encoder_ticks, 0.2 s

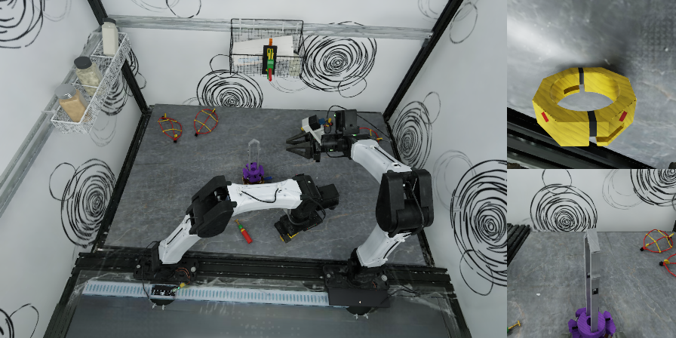R joints 9 97 69 -18 -76 -46, 345 -77 254, 0 98 -18, 100 0 -1, 26. L joints -72 127 109 -71 6 -103, 121 -112 86, -9 -5 -99, 52 -85 -1, 89. Camera -197 24 930, 55 1 -84, 4 -100 1
2152,3151,2832,1848,1184,1530,26,1230,3498,3287,1240,2118,879,89

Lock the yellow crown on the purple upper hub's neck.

2152,3151,2832,1848,1184,1530,27,1283,3466,3210,1302,2181,939,90
